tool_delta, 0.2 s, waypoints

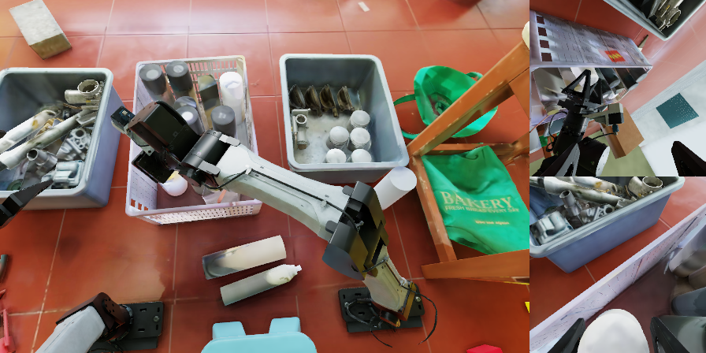R -231 532 281, -66 66 37, 50 2 87, 60. L -337 354 169, 24 67 71, -60 -47 64, 87. Camera 717, 4 92 39, 100 -4 0

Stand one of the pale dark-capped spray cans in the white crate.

R487505475501490500501 L501498501501500500501
